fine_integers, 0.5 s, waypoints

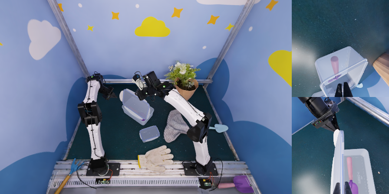R 390 102 287, 41 64 -66, 78 -62 -12, 1. L 486 280 132, 16 -55 -82, 69 -53 49, 0. Camera -124 52 876, 64 -1 -77, 0 -100 1
38953,10162,28682,-22888,-10256,-9528,148,48643,28043,13211,23271,10144,-998,0

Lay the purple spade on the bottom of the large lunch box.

37593,11918,26571,-22680,-10550,-9460,0,48670,28079,13130,23271,10145,-999,0
